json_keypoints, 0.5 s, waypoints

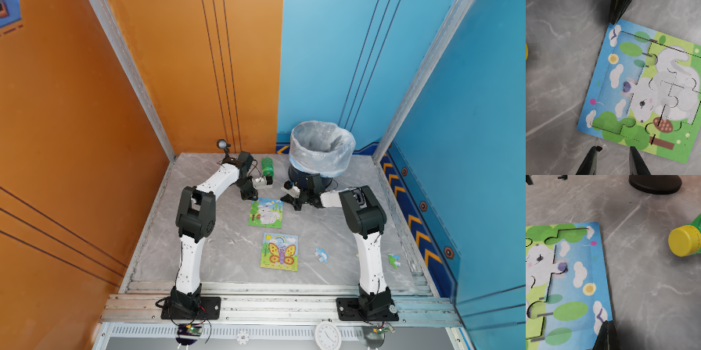R 451 -39 17, 23 83 -50, 96 -26 1, 0. L 428 93 77, 7 -36 -93, -98 -20 1, 24. Camera -122 48 897, 64 1 -77, 1 -100 -1
{"right": {"points": [423.8, -138.8, 77.5, 441.8, -36.1, 17.4, 461.1, -41.3, 17.6]}, "left": {"points": [419.6, 136.9, 188.8, 406.0, 88.9, 77.4, 449.6, 97.8, 77.1]}}

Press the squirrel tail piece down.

{"right": {"points": [418.7, -140.3, 66.4, 436.4, -39.9, 2.3, 455.5, -45.5, 1.9]}, "left": {"points": [441.8, 143.6, 159.7, 414.0, 96.1, 50.8, 458.7, 91.5, 50.6]}}
